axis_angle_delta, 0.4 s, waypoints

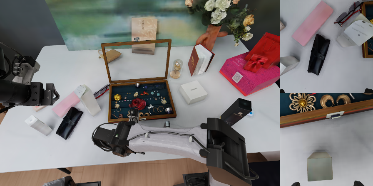R 195 17 86, 47 -16 -87, -20 -98 7, 65. L 280 321 302, 48 -1 -88, -3 -100 0, 92. Camera -13 0 696, 58 -3 -82, -7 -100 -2

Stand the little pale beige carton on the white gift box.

right position: 1.9 0.5 -2.0; rotation: 0.82 -0.15 0.55 4.0; gripper: 6.4
